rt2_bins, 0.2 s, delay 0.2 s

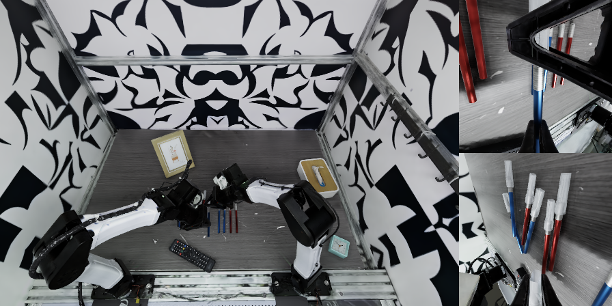R 273 25 64, -3 76 -65, 0 -65 -76, 11. L 191 25 74, 1 -56 -83, 4 -83 56, 7. Camera -121 -45 885, 63 -2 -78, -2 -100 1

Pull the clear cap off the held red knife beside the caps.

0 127 103 126 107 130 129 254 134 128 128 146 127 128 255
